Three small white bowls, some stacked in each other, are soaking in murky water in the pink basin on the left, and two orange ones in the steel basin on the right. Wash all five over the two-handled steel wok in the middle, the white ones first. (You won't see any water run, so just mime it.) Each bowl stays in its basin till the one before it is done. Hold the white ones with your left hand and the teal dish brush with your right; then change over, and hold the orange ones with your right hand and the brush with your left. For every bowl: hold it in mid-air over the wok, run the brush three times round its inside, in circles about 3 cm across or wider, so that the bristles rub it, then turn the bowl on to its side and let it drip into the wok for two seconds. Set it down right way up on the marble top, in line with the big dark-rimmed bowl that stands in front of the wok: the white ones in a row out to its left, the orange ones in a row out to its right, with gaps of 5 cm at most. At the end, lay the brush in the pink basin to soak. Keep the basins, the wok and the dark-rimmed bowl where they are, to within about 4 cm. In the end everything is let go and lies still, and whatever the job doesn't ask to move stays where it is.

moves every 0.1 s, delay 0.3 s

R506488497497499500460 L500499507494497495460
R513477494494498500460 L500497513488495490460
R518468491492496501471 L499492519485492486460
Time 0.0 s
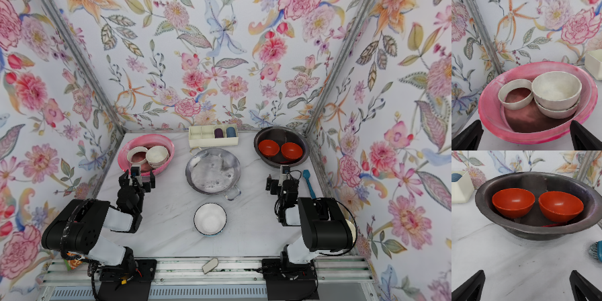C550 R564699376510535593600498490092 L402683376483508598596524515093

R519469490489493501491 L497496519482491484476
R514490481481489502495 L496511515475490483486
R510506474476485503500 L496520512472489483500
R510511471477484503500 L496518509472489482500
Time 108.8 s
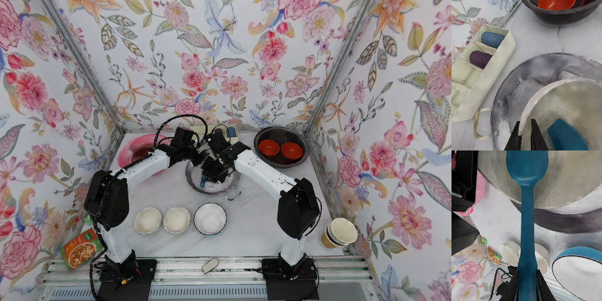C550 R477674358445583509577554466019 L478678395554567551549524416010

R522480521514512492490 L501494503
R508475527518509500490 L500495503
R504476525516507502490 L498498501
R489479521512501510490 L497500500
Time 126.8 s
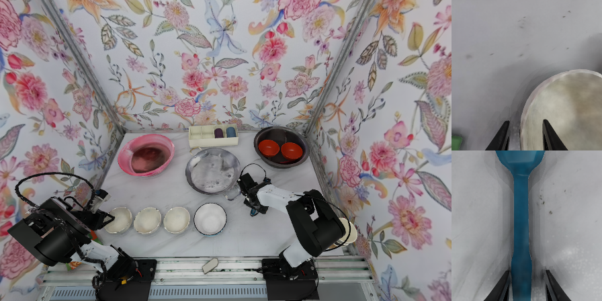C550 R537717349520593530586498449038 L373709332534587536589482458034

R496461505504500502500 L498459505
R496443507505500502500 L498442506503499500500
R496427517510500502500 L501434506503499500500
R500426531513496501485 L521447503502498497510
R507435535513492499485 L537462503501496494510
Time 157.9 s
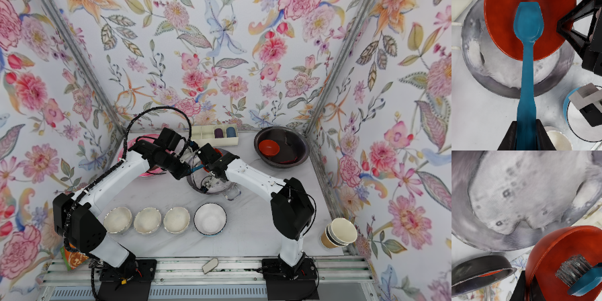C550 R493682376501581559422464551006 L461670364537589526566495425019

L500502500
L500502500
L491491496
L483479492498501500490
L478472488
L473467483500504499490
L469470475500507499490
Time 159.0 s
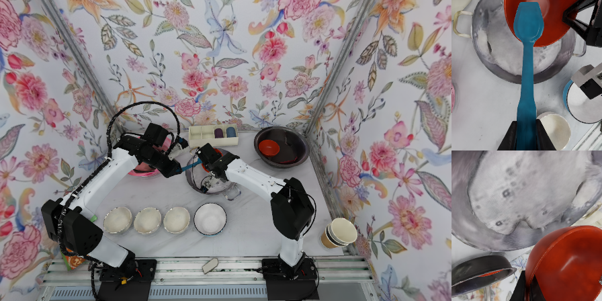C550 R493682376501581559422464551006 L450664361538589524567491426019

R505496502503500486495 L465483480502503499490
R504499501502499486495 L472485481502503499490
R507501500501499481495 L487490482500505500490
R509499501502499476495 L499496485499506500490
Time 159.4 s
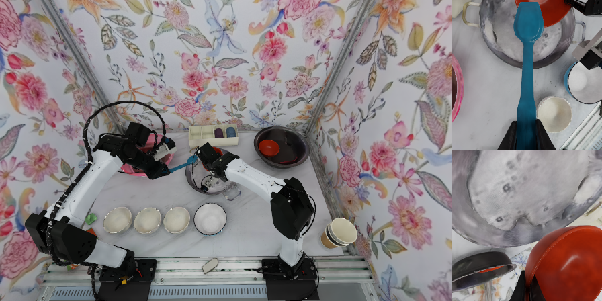C550 R493680377504579561421465551006 L440660357539589524566491426019

R508496502503498472494 L502498489499505500490
R509496501504498470495 L502497491499504500490
R510495501504498469495 L502497492499504500490
R512494501504498468494 L502497492499504500490
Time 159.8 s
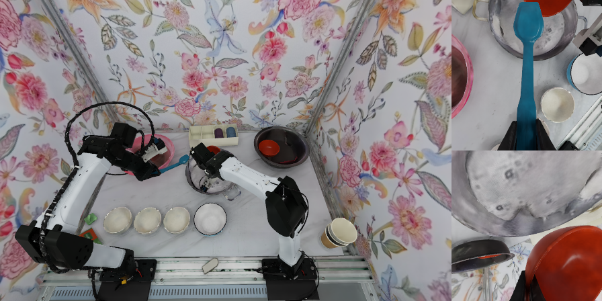C550 R493678378515575564416475549006 L434657354539589525566492425019

R511493501504499468495 L502497494
R511492501504499467494 L502496496
R511491501504499466495 L501495498
R511491500504499466494 L501495500
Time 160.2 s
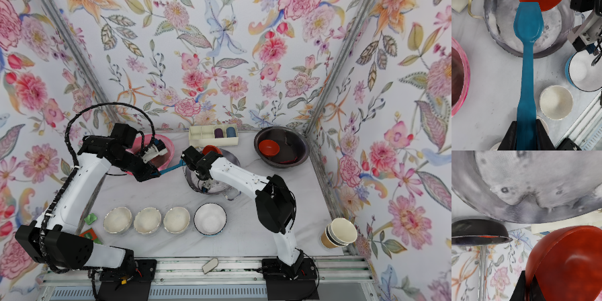C550 R493676379530567569411492546006 L434657353539589523564491424019

R511490499504498465495 L501496501
R510489499504498464495 L501498501
R509488499504498464495
R507487500504498463495
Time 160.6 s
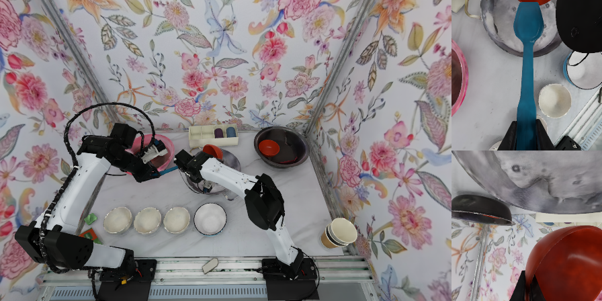C550 R493674380543554572411511545006 L434657352540589522563491423019

R508490499502498470495
R508492497501499478495
R508494496500499483494
R507496497499499486495
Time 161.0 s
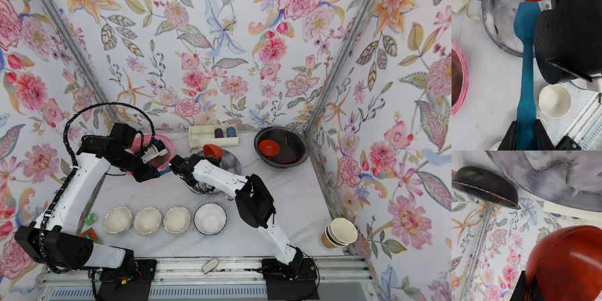C550 R493672382553538575416529545006 L434657352540589522563491423019

R505499497499499488495
R504500497499499489495
R503501497498499490495
R502501498498499492495
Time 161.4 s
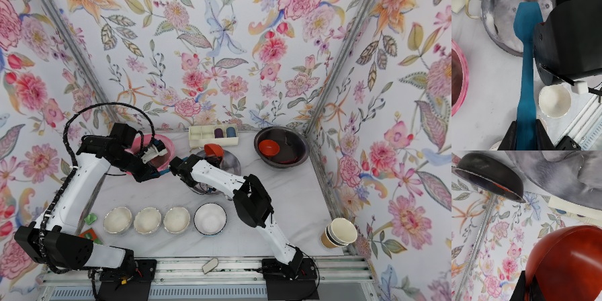C550 R494670381556533576418535545006 L434657352540589522563491423019

R502499499499500495495
R502499500
hold
hold
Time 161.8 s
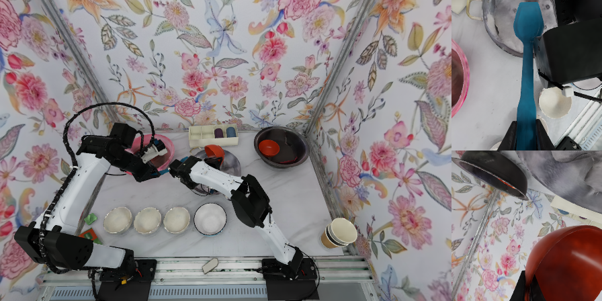C550 R495670381558529576421542544006 L434657353540589523563491423019

hold
hold
hold
hold
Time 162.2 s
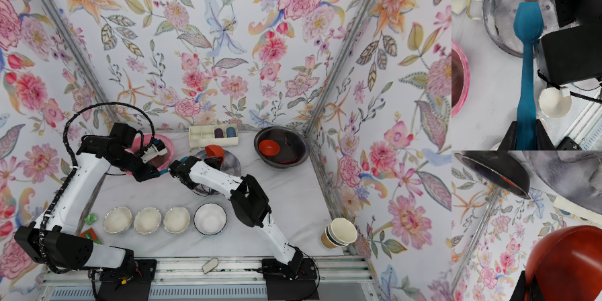C550 R495670381559528576422544544006 L434656353540589523563491423019

hold
hold
hold
hold
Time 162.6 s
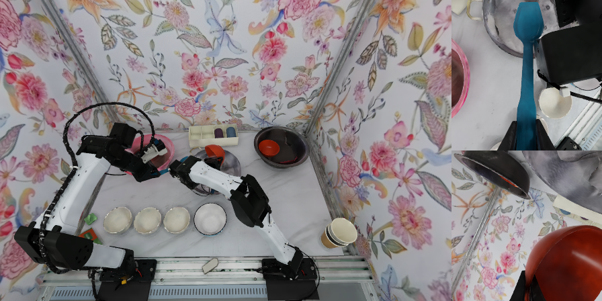C550 R495670381559528576422544544006 L434656353540589523563491423019

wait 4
R507501486498501509495
R513501473496503516495
R520501461492504522495
R520493454490505527495
R514489464492504523495
R514494463490504523494
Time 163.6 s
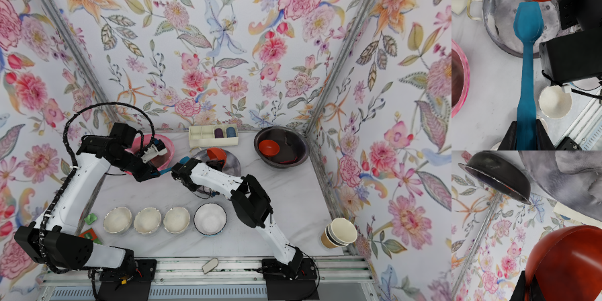C550 R498673377559532574421542544006 L434656353540589523563491423019

R517502460486504521495
R515507464487503517495
R514502462488504520495
R514502458488504522495
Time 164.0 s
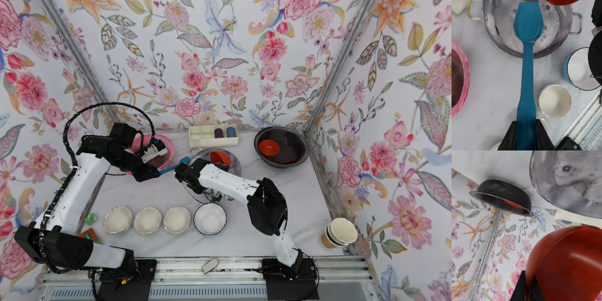C550 R503669367553548570415528545006 L434656353540589523563491423019

R512503464489503518495
R513502461489503521495
R513503458488504523495
R511506463489503519495
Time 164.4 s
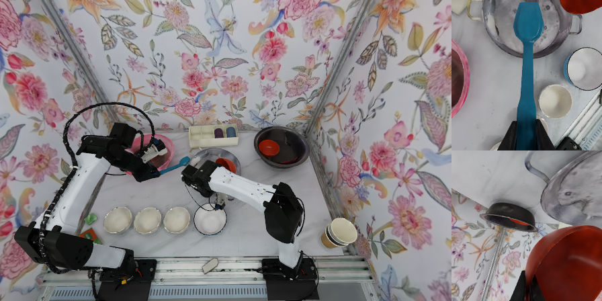C550 R508670358547563562414519546006 L434656353540589523563491423019

R510504462488504521495
R510507459487504523495
R508509465488503518495
R508511464488504521495
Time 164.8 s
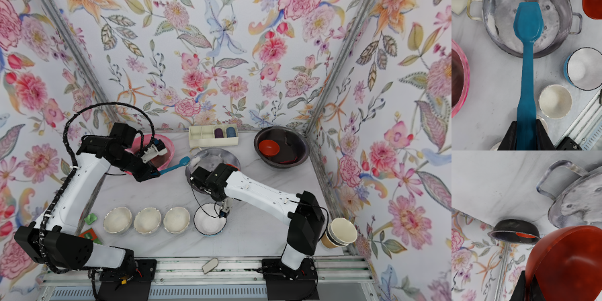C550 R513669348538574556413508548006 L434656353540589523563491423019

R507515463487504524495
R510524459485505526495
R508525460485505529495
R502531465485505531495
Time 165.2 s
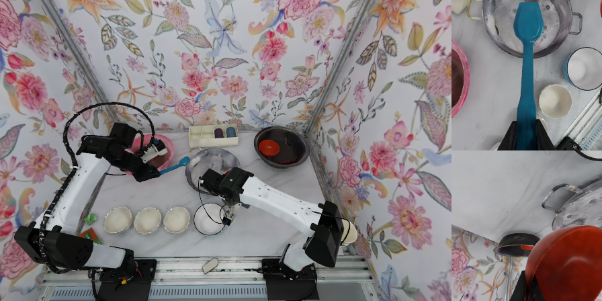C550 R517670339527584548414499551006 L434656353540589523563491423019

R497537468485505531495
R493541471485504532495
R489541474486503532495
R484527482490500527495
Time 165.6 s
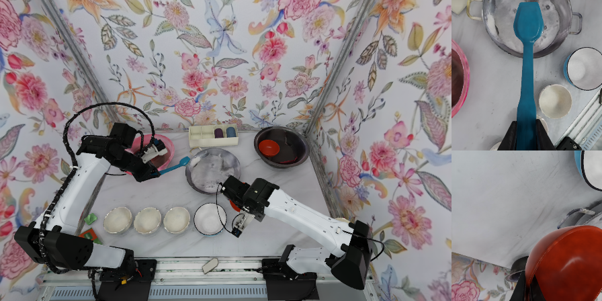C550 R525678328512593535419489558006 L434656353540589523563491423019

R480526485491499528495
R478527486491498530495
R481524487492498526495
R478521492494496526494
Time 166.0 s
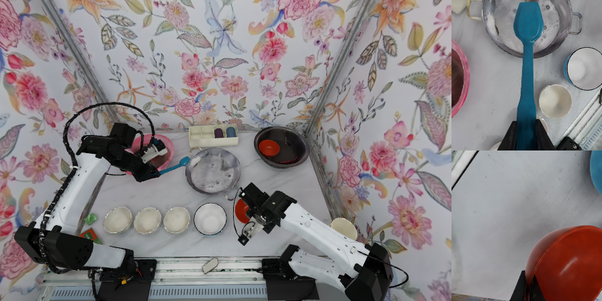C550 R529691321496597523428481567006 L434656353540589523563491423019

R473516499497495527495
R474518500497495527494
R475512500498494524494
R475507500500494519495
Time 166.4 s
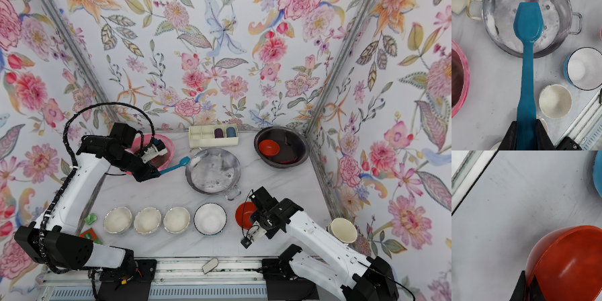C550 R530700317481597516435476572006 L434656353540589523563491423019

R477504500501494515494
R481505499501495512495
R484506498500495511495
R486506497500496510495
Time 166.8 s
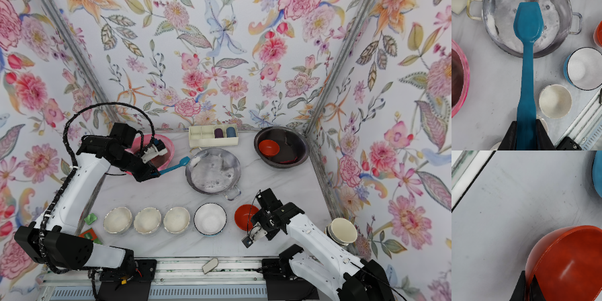C550 R529706317470595513439471574006 L434656353540589523563491423019

R486506497500496509495
R486506497500496509495
R487505496499496509495
R489504495498497508495
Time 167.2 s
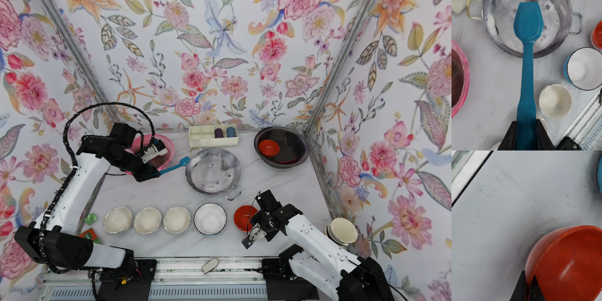C550 R528708317469594513439470573006 L434656353540589523563491423019

R489503493498496508495
R489502493498496508495
R489502493498496508495
R490503492498496507495
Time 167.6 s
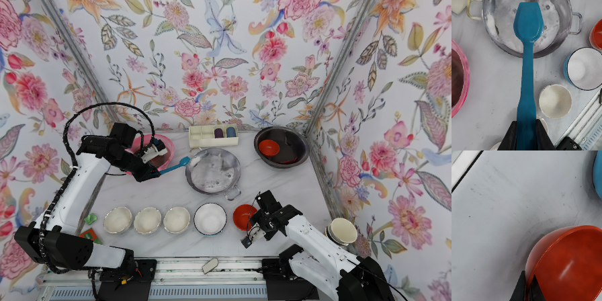C550 R527709318468594515439468573006 L434656353540589523563491423019

R491503492497497506495
R493502492497497505494
R496502493497498503495
R498501494498499502495
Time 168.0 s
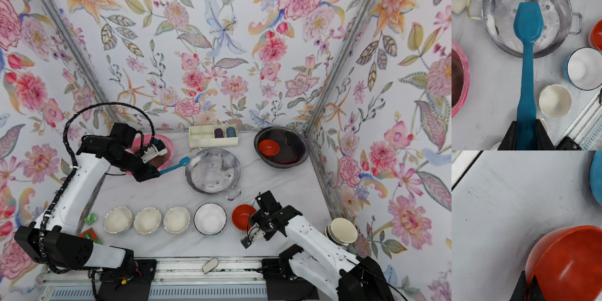C550 R526709319465592515439465572006 L434656353540589523563491423019

R500501496
R501501497
R502501498
R502500498
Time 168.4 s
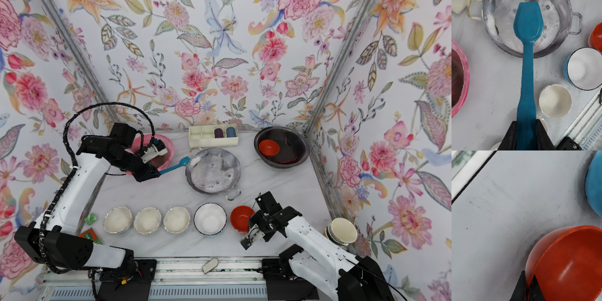C550 R524710317461591513439464571006 L434656353540589523563491423019

R502500499
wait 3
R501500500500500499530
R501500500500500499530
R501500502500500499521
R499498506
R498497507
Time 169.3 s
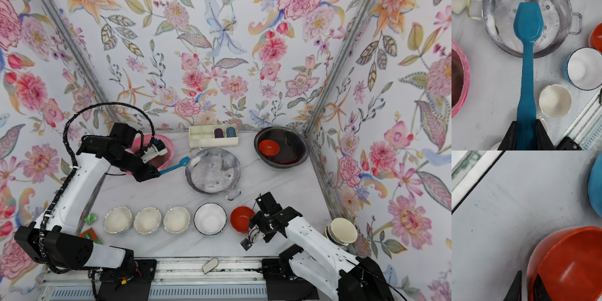C550 R525710316461592510439466572024 L434656353540589523563491423019

R497497506503500501500
R498477504503500501500
R500457502503500501500
R503441502502501501500
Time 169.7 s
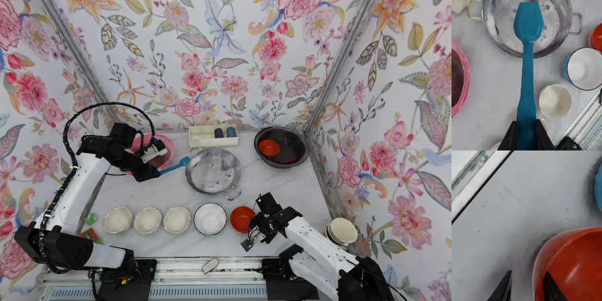C550 R525710315462592510439467572034 L434656353540589523563491423019

R507438499500502501500
R513455501494508502495
R516470505489514505495
R516479514488519508500
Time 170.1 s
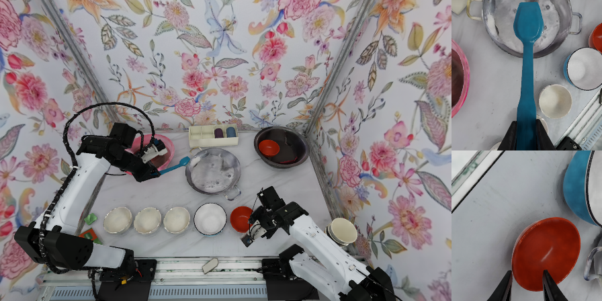C550 R524697318460590515440462570034 L434656353540589523563491423019

R513480522489520510500
R511480528491521512500
R510479531493521513500
R510482532493522513500
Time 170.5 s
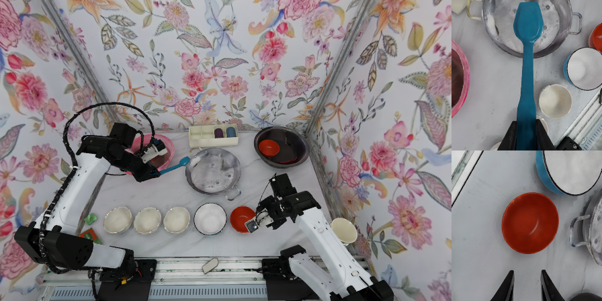C550 R531686324461590518455464582030 L434656353540589523563491423019

R510483533494523513500
R510486535494524514500
R511488538494525514500
R511490541495526514500
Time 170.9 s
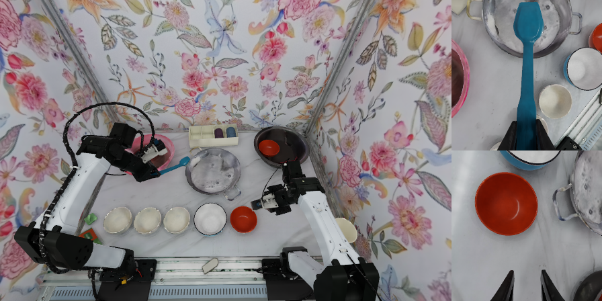C550 R537683335458589520479469593030 L434656353540589523563491423019

R511490543495526514500
R512491544496526514500
R513490545496526514500
R513491545496527514500
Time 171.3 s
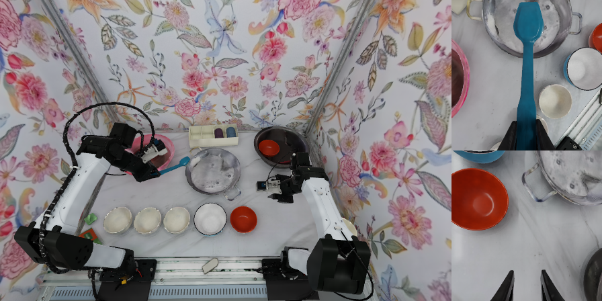C550 R543682346456586525506476597030 L434656353540589523563491423019

R513490546496527514500
R514490546496528514500
R515490547496528514500
R515490547497528514500
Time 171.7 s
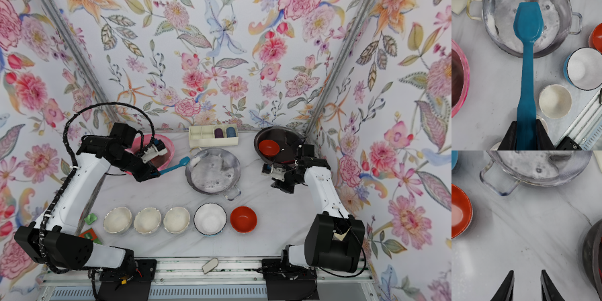C550 R549682358456584531533484593030 L434656353540589523563491423019

R515491547497528514500
R515491547497528514500
R516491547496528514500
R518491548496528513500
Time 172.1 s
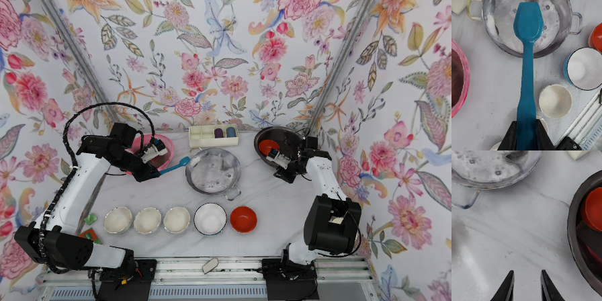C550 R555682371458583537558493581030 L434656353540589523563491423019

R519493547496529513500
R519497546496529512500
R520500545496529511500
R521503546496530511500
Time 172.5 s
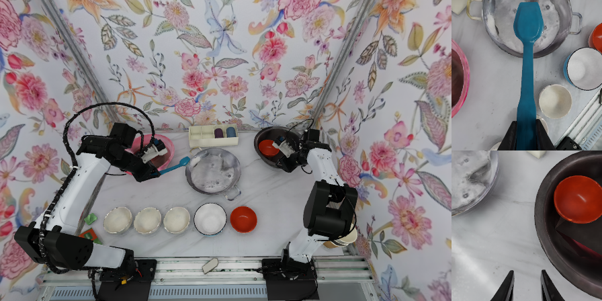C550 R560682384460581543577505563030 L434656353540589523563491423019

R522505546497530510500
R523507546497530510500
R523508545497530510500
R518503535499522507500
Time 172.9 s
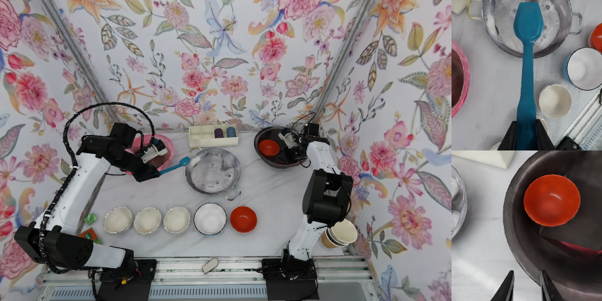C550 R565684396464581547590517540030 L434656353540589523563491423019

R515504531500521507500
R513503528500520506500
R512504530501519506500
R509501525502514504500
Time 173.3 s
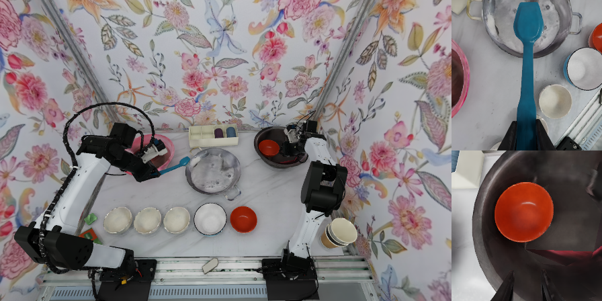C550 R570690406470582550595526515030 L434656353540589523563491423019

R506502520502512504500
R504501518503511503500
R503501519503510503500
R502502518503509502500
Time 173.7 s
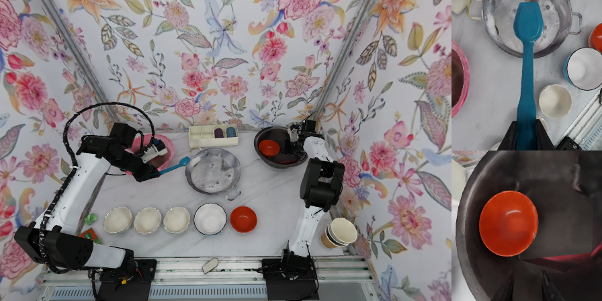C550 R573694411474582551595531499030 L434656353540589523563491423019

R500503517503508502500
R499502517503508502500
R499501517504507502500
R499502516503507502500
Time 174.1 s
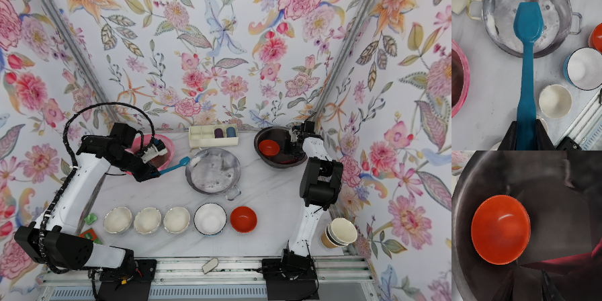C550 R574696412477583551594533489030 L434656353540589523563491423019

R499500514504505501500
R499498513504503501500
R499496512504502500500
R499496511504501500500
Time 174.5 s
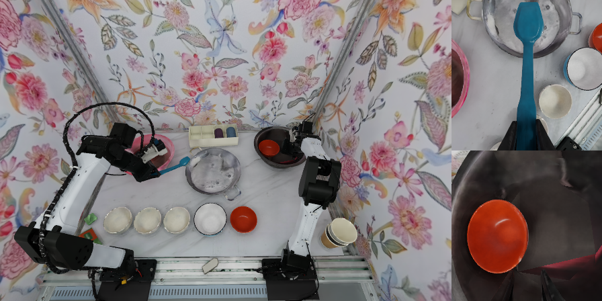C550 R574698414478583552592534483030 L434656353540589523563491423019

R499496511504501500500
R499496511504501500500
R499496509504501500500
R499496507503500500500
